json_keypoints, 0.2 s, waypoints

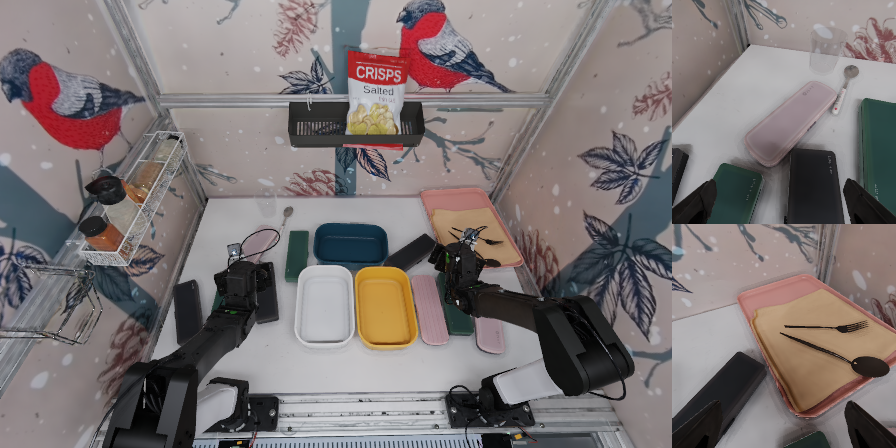R 391 -297 127, 84 -33 -43, -40 -91 -8, 91. L 337 324 133, 85 26 -46, 28 -96 -4, 91. Camera -128 74 882, 64 -1 -77, -2 -100 1
{"right": {"points": [290.0, -257.3, 178.8, 413.1, -246.0, 131.8, 368.8, -347.6, 122.8]}, "left": {"points": [235.2, 292.1, 188.3, 352.4, 270.4, 131.1, 321.5, 377.1, 135.3]}}

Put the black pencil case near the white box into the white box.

{"right": {"points": [321.6, -226.8, 191.7, 432.5, -231.1, 119.8, 370.0, -322.9, 114.8]}, "left": {"points": [243.7, 279.0, 212.3, 334.4, 244.9, 122.3, 308.8, 353.1, 124.1]}}
